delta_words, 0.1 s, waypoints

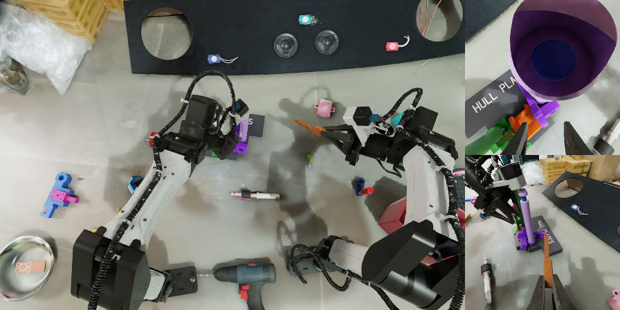R 233 601 255, -82 34 45, 49 2 87, 8. L 3 675 278, 52 75 41, 66 -5 -75, 37. Camera 829, 0 95 31, 100 0 0

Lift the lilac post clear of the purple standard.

R right 0 tipright 1 close 8 L right 3 up 30 away 4 tipaway 4 cw 1 tipright 2 open 1
